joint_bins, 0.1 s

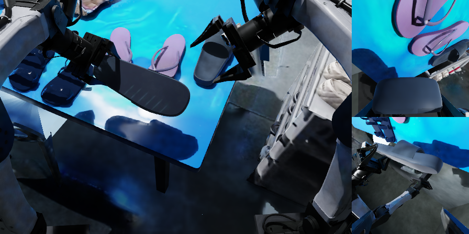R joints 16 112 108 -79 -53 46, 340 -76 247, -14 80 -59, -50 -57 -65, 91. L joints -10 110 94 -59 31 -66, 399 154 154, 14 -53 -83, 75 -49 44, 67. Camera -76 36 729, 50 -6 -86, -6 -100 4

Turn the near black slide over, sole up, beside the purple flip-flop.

128 127 128 128 128 128 255 129 134 133 120 127 120 74
